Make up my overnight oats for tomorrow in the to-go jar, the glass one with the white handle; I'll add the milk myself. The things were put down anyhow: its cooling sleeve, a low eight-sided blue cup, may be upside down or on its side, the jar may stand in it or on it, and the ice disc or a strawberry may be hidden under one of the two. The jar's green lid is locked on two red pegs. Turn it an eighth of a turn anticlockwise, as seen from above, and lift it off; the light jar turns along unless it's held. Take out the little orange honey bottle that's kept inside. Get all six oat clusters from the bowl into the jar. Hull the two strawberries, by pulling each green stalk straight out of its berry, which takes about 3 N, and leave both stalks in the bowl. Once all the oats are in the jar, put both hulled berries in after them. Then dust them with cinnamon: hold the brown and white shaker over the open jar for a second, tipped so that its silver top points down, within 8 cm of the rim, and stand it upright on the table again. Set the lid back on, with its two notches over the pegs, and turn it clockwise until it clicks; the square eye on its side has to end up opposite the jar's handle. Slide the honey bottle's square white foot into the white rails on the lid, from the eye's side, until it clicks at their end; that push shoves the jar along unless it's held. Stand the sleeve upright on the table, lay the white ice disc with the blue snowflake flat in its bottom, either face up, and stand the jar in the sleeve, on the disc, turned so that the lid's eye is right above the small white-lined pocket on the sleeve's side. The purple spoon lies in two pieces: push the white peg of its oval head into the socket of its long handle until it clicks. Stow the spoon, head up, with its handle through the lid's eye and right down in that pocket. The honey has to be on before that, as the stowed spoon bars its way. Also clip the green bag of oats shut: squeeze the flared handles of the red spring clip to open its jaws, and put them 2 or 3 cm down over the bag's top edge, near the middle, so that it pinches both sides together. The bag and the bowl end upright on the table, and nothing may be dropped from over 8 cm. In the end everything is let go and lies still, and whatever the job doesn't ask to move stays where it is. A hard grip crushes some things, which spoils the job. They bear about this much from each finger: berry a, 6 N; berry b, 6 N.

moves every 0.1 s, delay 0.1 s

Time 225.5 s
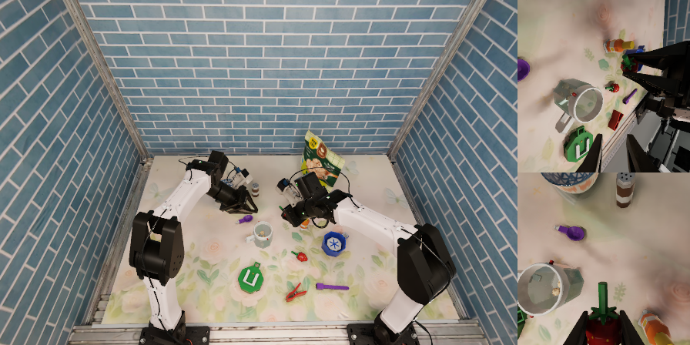C550 R523701370453581535568509572028 L498687363575565488562424479024

R470474487518486517500 L512484502505504490500
R479467507515493513500 L509488501503503493500
R488471509512496510500 L508489501503502494500
R492477504509497507500 L507490500502502495500
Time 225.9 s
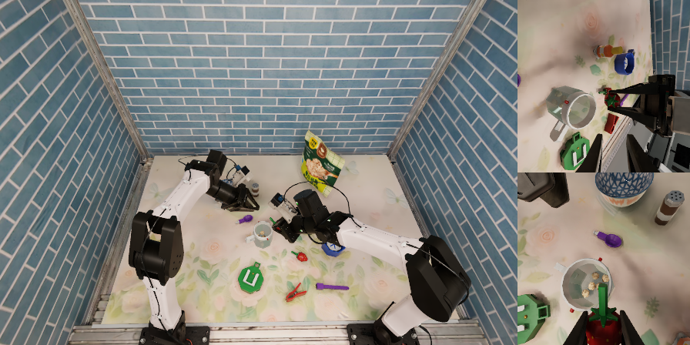C550 R515700363439571536557508582028 L499685364579560489557421476024

R494480502508497506500 L507490500502502495500
R495481502507497506500 L506491499502502495500
R495482501507497506500 L506491499502502495500
R496482501507497505500 L506491499502502495500
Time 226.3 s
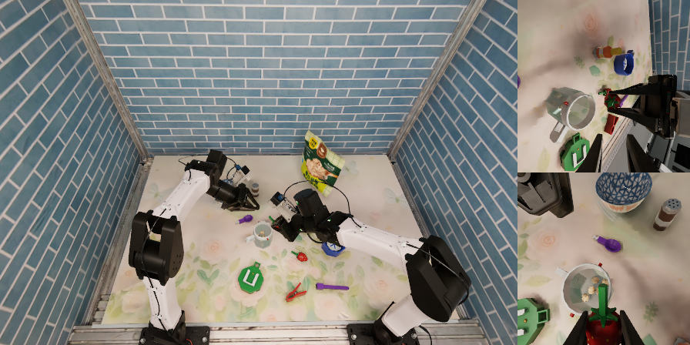C550 R514699363438570537557508582028 L499685364579560489556421475024

R496483501507497505500 L506491499501502495500
R496483501507497505500 L506491499501502496500
R496483500506497505500 L505492499501501496500
R497484500506497505500 L505493499501501497500
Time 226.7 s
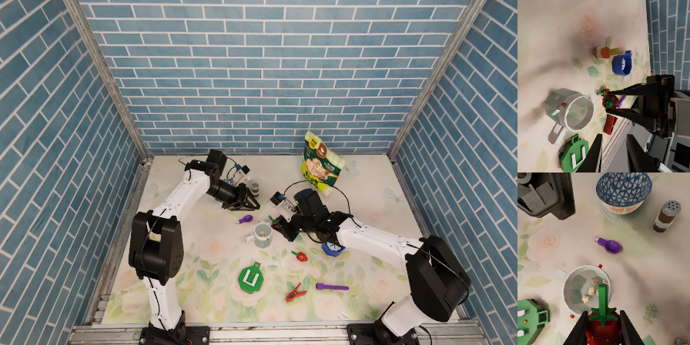C550 R514699364438569537557507582028 L500684364580559489555421475024

R497484500506497505500 L504493499501501497500
R497484500506497505500 L504494499
R497484500506498505500 L504494499
R497484501506498505500 L504494499
R497484500506498505500 L504494499
R497484500506498504500 L504494499
